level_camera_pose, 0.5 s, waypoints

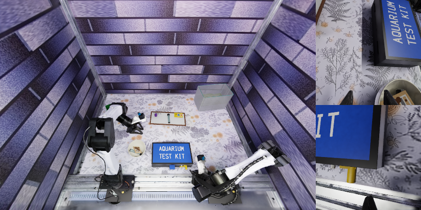R 208 825 178, -29 83 48, 95 29 8, 0. L -109 761 418, 74 64 -21, -2 -29 -96, 39. Camera 886, 0 76 65, 100 0 0
R552706294471583548595529508000 L473690354574564479498471404039

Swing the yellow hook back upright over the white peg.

R551706294468580550594532508000 L473690354574564479498471404040
